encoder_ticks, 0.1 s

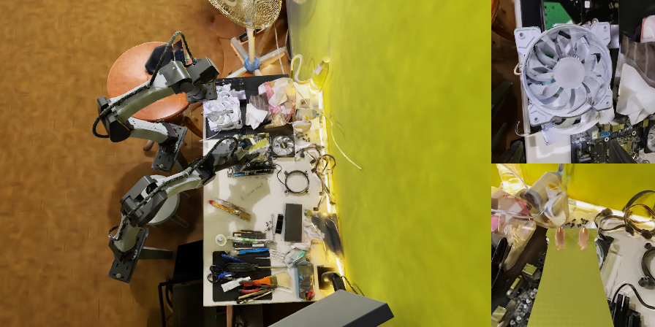R joints 58 126 79 26 15 4, 353 273 102, 69 64 -35, 69 -73 2, 33. L joints 47 63 68 -75 -7 -62, 135 395 201, 13 32 -94, 92 30 23, 60. Camera 437 -119 1255, -9 28 -96, 96 29 0
2712,3484,2943,2345,2213,2097,33,2585,2768,2817,1191,1972,1345,60

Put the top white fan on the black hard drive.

2718,3517,2932,2538,2231,2075,0,2585,2773,2815,1206,1980,1351,60
